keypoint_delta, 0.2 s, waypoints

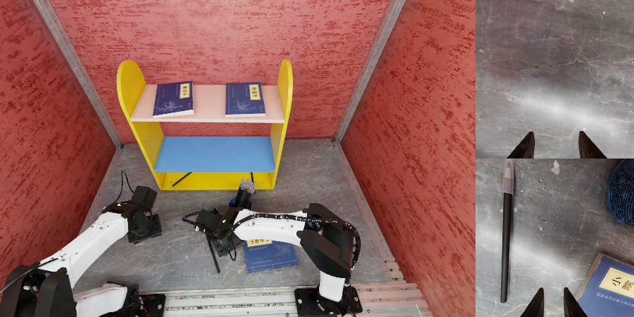R -35 793 298, -5 98 19, 85 -6 52, 19. L -315 779 333, -9 97 22, 93 1 36, 41. Camera 855, 0 75 66, 100 0 0

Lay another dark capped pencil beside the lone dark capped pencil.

R531490501480497496482499510 L500500500504500501496500498
